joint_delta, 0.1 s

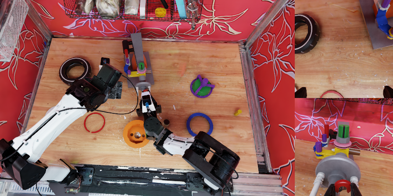R joints 56 105 38 64 42 -2, 345 -13 151, 98 20 -5, 21 -98 8, 21. L joints -34 91 83 -56 -26 -24, 352 158 199, 57 16 -81, 1 -98 -18, 93. Camera 24 -38 890, 38 2 -93, 5 -100 -1

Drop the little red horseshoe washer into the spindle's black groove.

R506518517544510516479 L500500500500500500501
